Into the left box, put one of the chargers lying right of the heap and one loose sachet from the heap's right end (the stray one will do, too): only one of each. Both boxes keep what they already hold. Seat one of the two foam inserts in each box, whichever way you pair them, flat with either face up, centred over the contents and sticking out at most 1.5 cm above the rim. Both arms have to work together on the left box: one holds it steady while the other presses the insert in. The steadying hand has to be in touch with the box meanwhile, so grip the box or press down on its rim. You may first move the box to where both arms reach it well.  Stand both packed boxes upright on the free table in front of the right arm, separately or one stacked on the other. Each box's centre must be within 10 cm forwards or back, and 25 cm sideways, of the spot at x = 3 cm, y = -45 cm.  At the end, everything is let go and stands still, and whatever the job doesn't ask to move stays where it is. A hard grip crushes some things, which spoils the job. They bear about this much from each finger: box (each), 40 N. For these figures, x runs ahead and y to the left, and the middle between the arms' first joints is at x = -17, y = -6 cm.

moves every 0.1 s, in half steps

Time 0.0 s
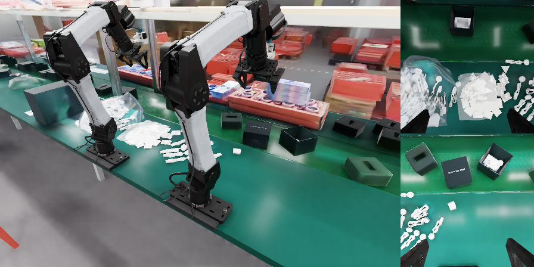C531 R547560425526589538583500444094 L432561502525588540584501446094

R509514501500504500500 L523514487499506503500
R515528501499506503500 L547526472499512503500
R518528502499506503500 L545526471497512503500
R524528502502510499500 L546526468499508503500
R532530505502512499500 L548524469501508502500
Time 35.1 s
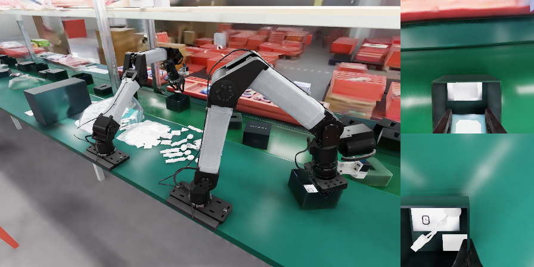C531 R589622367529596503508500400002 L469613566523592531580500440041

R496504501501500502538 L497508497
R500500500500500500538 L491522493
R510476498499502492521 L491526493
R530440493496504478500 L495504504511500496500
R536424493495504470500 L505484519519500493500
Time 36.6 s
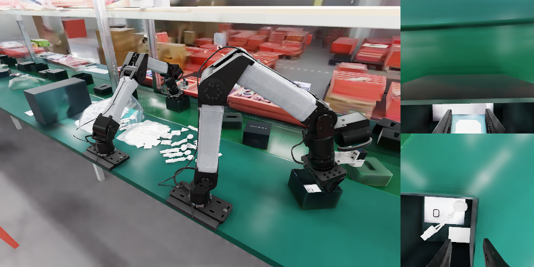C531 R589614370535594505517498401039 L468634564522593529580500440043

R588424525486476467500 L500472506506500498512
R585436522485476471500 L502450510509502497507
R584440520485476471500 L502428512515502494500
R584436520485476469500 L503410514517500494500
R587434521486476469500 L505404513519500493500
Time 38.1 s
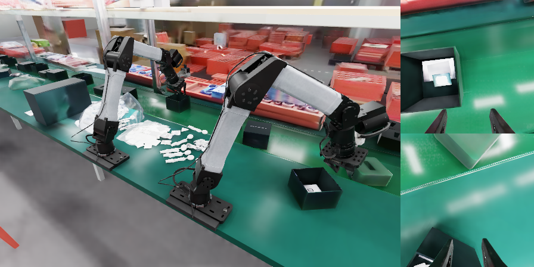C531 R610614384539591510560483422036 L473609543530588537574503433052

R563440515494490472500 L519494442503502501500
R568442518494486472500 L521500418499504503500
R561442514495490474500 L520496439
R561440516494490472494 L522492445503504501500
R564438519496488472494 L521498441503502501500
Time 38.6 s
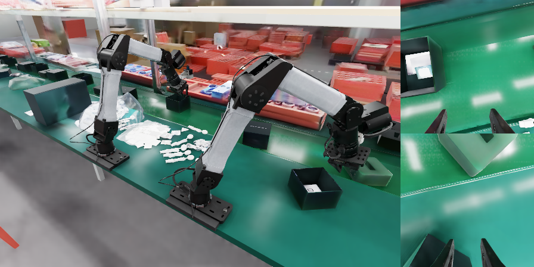C531 R614615386539591511567480428032 L476608530531589535571503429052

R568440522494486472500 L520508420499504503500
R562440518497490474500 L518504440
R562442518497490474500 L522502443501502502500
R562442518497488474500 L520504439501502502500
R568442522496486472500 L519510423499502503500
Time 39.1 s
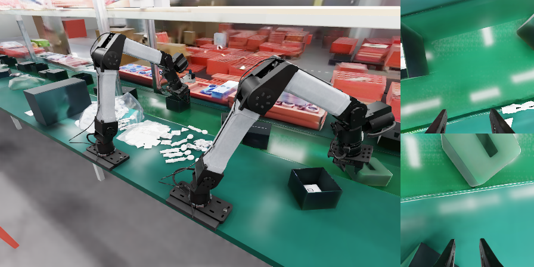C531 R618616388540591512572477435031 L479609518530590533568504427052

R558442519497490474500 L518506438
R559444521497490474493 L519504442501502502495
R564442523497488474493 L518506440501502502495
R569442526497486474500 L517512425
R561442520499490475500 L515508441501502502500
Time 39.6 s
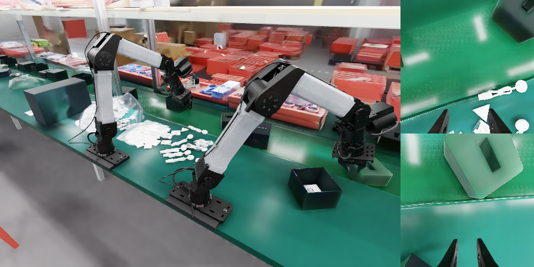C531 R624618392541590513578473444024 L484611501532590529563503422048

R554444521499490475495 L515506443501500502500
R557444522497488475495 L517508441501500502500
R563444526497486475500 L517512425500502504500
R558444524499488475500 L514510439
R553446521498488477500 L511508443501500502500
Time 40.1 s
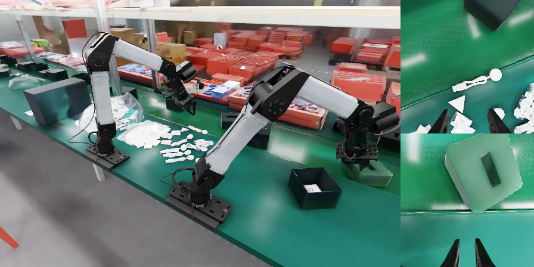C531 R628619394541590514582470452020 L488612488533591526558502419048

R553446521498488477500 L510510439501498504500
R560448525498486477500 L513512425500500504500
R551446524499490479500 L514510439
R549448524499488479492 L509512443500500504500
R549448524497488480492 L507514438500498506500
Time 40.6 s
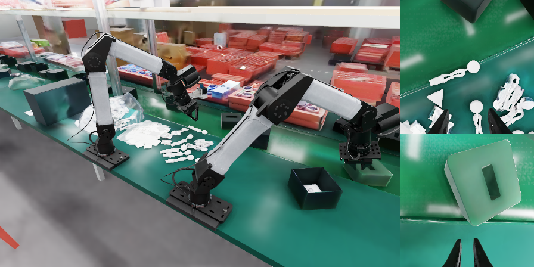C531 R632621397541590516586467461014 L492613475533591524555502417048

R556448526496486478500 L510514424500500506500
R549448523499490479500 L505512438
R546450521499488479500 L500514442500498506495
R549448523499488479500 L499516441501498508495
R556448526497484480500 L505516426501500508500
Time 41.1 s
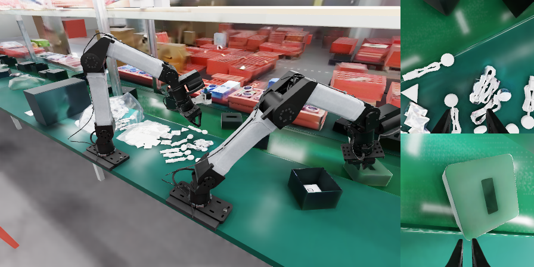C531 R636622399542589517589465470012 L496614461535591522551501414043

R549446523499490479500 L501516440501500508500
R545450524499488481495 L503518444501500508500
R543450525498488482495 L506520442502498510500
R553452528497486480500 L510524428502500510500
R545452524499490481500 L511522443502500510500
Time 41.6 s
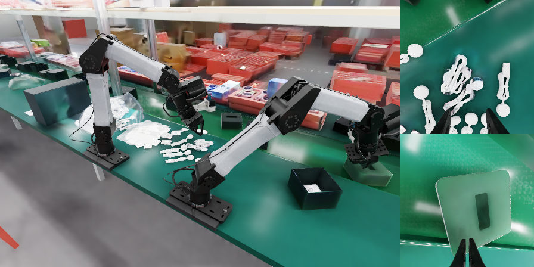C531 R641623403542589519590462480006 L498615446535592518546500411043

R541452523498488484500 L515522448502500510500
R540450522498488484500 L519522453503498508500
R544448522499490481500 L522524449503500508500
R537450520500490483500 L517526447503502508500
R532450518500494483500 L512520470503498508500
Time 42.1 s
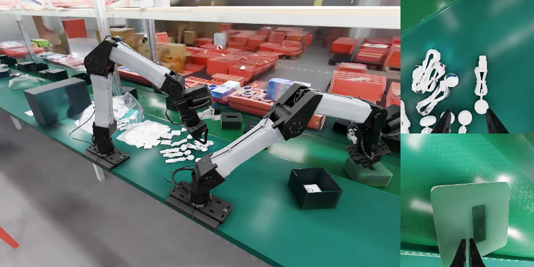C531 R645625405541589520591461488006 L501618435534593515543499410043

R531448516502496482494 L515522484505496507500
R531446514502498482494 L516526492505498507500
R533444515502498482500 L516530490505500507500
R533444515502498482500 L514530491505500507500
R531446516503498484500 L517524489504500505500
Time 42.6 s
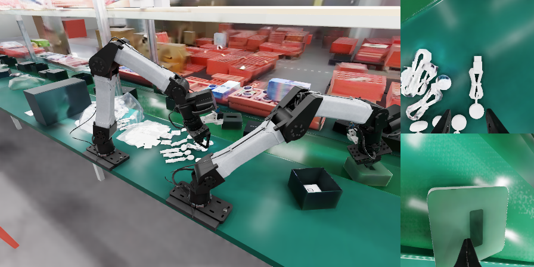C531 R646625405541589520591460492000 L503621433531594515543500410043

R529448515503498484500 L521522488
R529448515503500484500 L521522488
R526448514503500484500 L517524489503502503500
R526446514503500484500 L514520493
R528446513505502483500 L511516494
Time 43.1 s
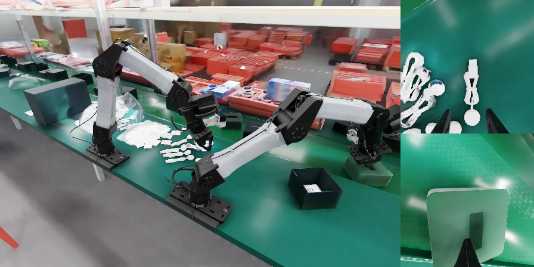C531 R646625406540589521592461494000 L505623432532594515542500409043

R526446512505502483500 L509512495
R526446512505502483500 L507512495
R523450511503502484500 L507512495
R520456508503502486500 L507512495
R514470503503504490500 L505512496
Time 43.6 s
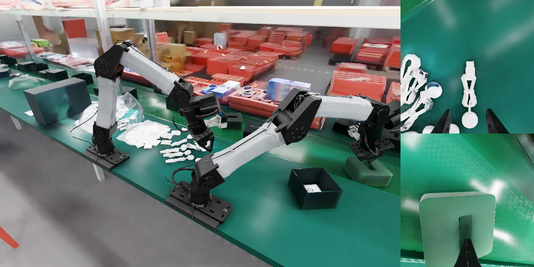C531 R649622408543587522590457494000 L507624431531594515542500409043

R510476498502504493500 L500508500
R508478497502504495500 L499504503
R506478498 L498500505
R505480496
R503482497
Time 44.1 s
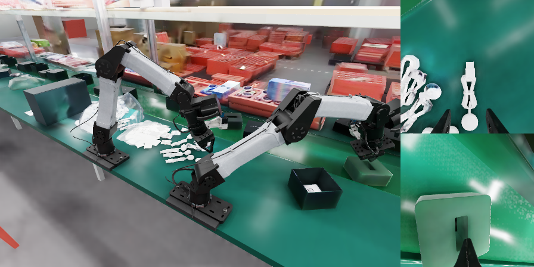C531 R649621408545587522589456492000 L507624431531594516542502409043

R503486497
R501486497
R501488497
R499490498
R499494498
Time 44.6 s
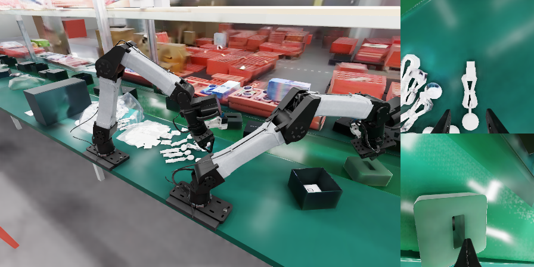C531 R650619408546586522589454492000 L507624431530594516542502409043

hold
R499506498
R499508498
R497508499
R497508499
R497506499
R497508499
R498506501
R498508501
R498516505508494504500 L504508499
R497526510519490506500 L506514498
R496530512517488506500 L508520499
R495532508513490506500 L513524500
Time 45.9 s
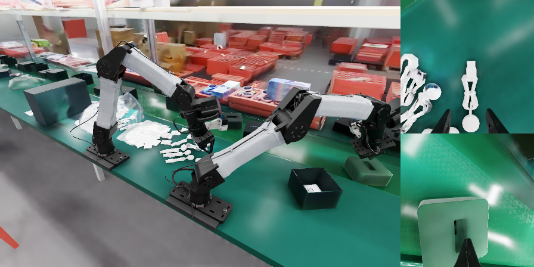C531 R649619409545585528589455492000 L507626431529594516542503409043

R498532505508494505500 L513524500
R496538506505494507500 L515522499
R496542506503494508500 L513520500
R495550504502496510500 L511520500
R492560503502496510500 L509520501
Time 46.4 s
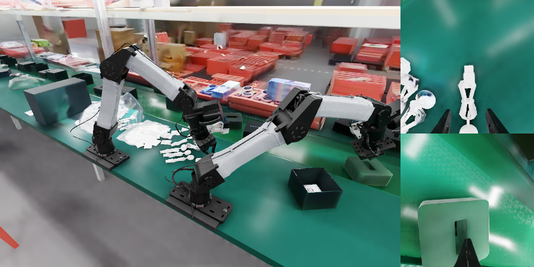C531 R649620409544585529589456492000 L508629431530594516542502409043

R491570503502496512500 L507520502
R491578503501496515500 L505522502
R488582502501496515500 L505522502
R488582502501496515500 L504524505
R488578502501496515500 L502524506
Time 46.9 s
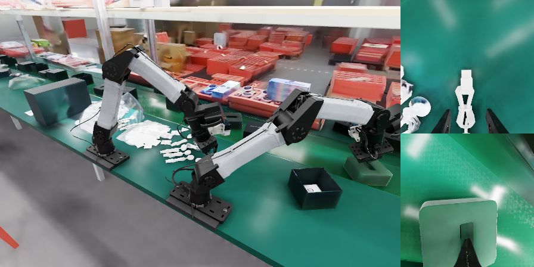C531 R649624409543586529590458492000 L510631431531594516542502409043

R494572502500496513514 L502524506
R500568504502496510505 L502524506
R507562506502496506500 L502526506
R509564507501496504500 L500526506
R514558508501496502505 L500520504
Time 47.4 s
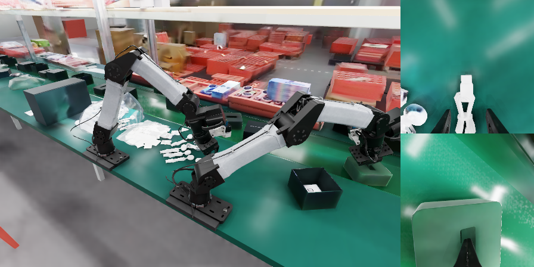C531 R650627409543586529590458492000 L511633431531594516542502409043

R516550509502496499505 L497516503
R512546509501496502505 L497514503
R507542508501496502505 L495514504
R505540507501496504505 L495514504
R500542504500496504500 L494514502
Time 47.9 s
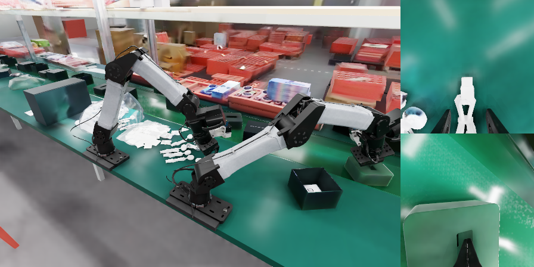C531 R652627410545584529589455492001 L511634432531594516542502409043

R500542504500496506515 L494510502501500502465
R500542504500496506515 L497506499500500500465
R500542504500496506508 L497504497498500501482
R495550504500496506505 L497504497498500501494
R495552504501496508505 L497504497498500501494
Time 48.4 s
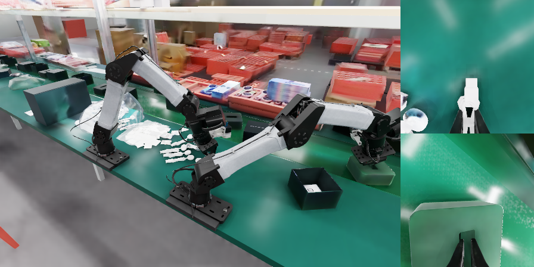C531 R653627410546584529589455492010 L511635432531594517542502409014

R495546504501496508505 L497504497498500501494
R493528505500496506505 L500492496499500498490
R491510505502498506505 L503478497498500494490
R491478503503498501505 L509452497497500486490
R492452503504500499505 L515426494497500480490
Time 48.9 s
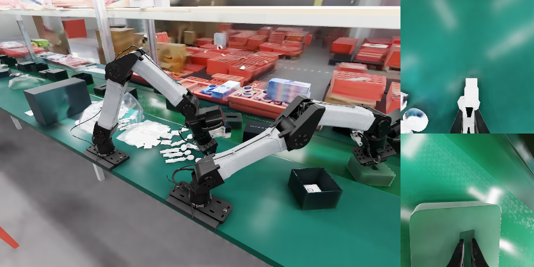C531 R653627410546584530589454493010 L511634432532593516542502409014

R497422503504500492505 L519404495495500476490
R500394504504500488505 L526388495495500470490
R501396502503500486505 L522408496497498475490
R503402501505500485505 L516434498498498484490
R500414500504500488505 L510458498498498490490
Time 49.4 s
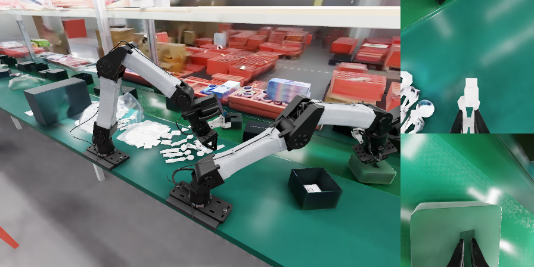C531 R653625410546583531589454493011 L513624431540590515542496409014

R500416500504500488505 L510466498499500492490
R499416503504500488505 L510466498499498492490
R501416502504500488505 L510466498499498492490
R501420502502500489500 L510466498499500492490
R501436502503500490500 L511468500499498492490
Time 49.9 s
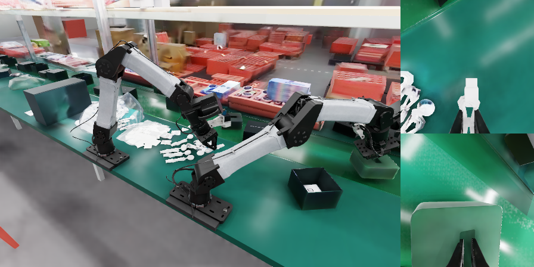C531 R653618410548582532587452492011 L513623431541590514542495409014

R500458500502500493500 L511472500500498494490
R502480499 L508484499
hold
R500514500 L496504501
R500514500 L497504503
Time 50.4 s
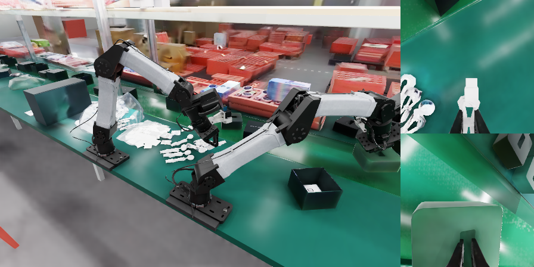C531 R653613411551580533585449492011 L514620431544589514542494409014

R499514498 L499504503
R499514498 L499504503
R499514498
R500510500
R503508501
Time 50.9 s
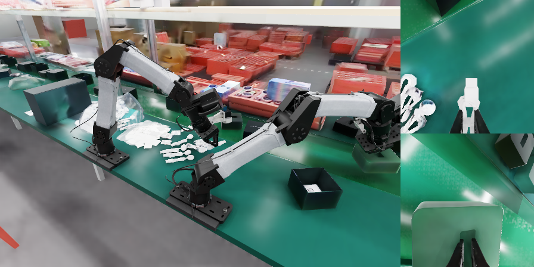C531 R653614411550580532586450492011 L514620431544589515542494410014

R503506501
R504502499
R504502499
R488494491498510501500 L489500528500494500490
R473488484496520501500 L478496557501486502490
R470480481496522501500 L476494562501484502490
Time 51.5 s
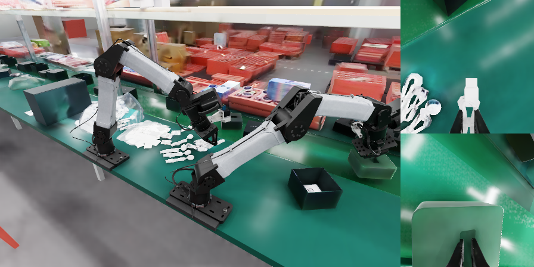C531 R649620409546584529589455489011 L513620435543589516546494411014

R475442479495526493505 L472488574500480500490
R480418482497530486505 L467488574500480500490
R469420479496534489505 L461492580499478503490
R479436482497526491505 L469496560500484504490
R478446480495528491505 L468496559500484504490
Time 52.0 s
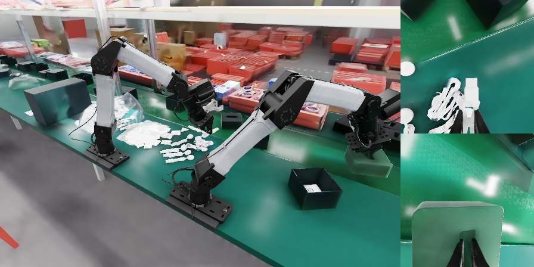C531 R643612406551584520586453478011 L509617451541589523558494419014

R474454475493530494505 L465498562500484504490
R459458470493534498505 L459494575500480504490
R471452479494528496505 L467496561500484504490
R470448477495530493505 L468496559500486504490
R463450473494532496505 L465496562500484504490
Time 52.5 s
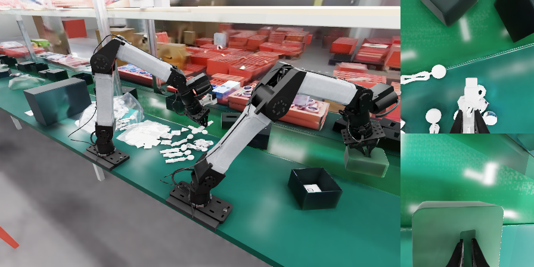C531 R637608402553585509581453466011 L504615464536589528568495427014

R452454469493534498505 L463492573500482504490
R466458476495528498505 L468492559499486503490
R461458474493528498505 L472490557501486502490
R455460472494532500505 L473486559501486502490
R443462466492536503505 L469484573501484502490
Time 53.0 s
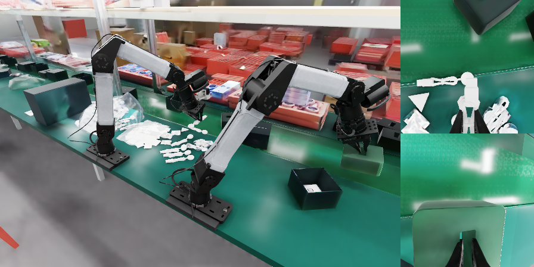C531 R630604399553585498575452455012 L498615477530590532577496437014

R454464472492528501505 L478482561501488502490
R453464470492530501505 L482478562502488499490
R450466469492532501505 L482480562501488502490
R442468464491536503505 L476482575501484502490
R450470469492528501505 L480490561499488503490
